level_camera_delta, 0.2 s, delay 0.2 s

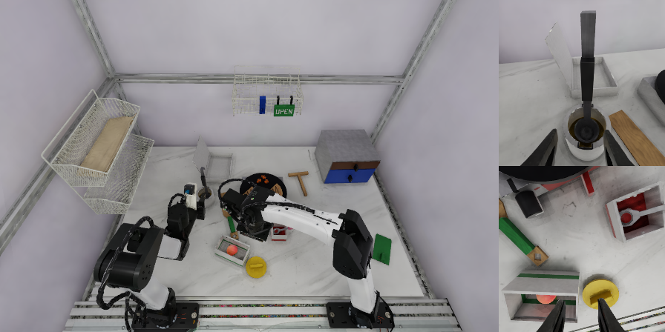R 27 778 352, 4 99 13, 93 1 -36, 33. L -191 782 511, 14 25 96, 99 2 -15, 41. Camera 890, 1 76 65, 100 -1 0

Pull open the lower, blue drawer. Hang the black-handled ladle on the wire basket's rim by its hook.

R565483541525493497499 L506485501508503496499
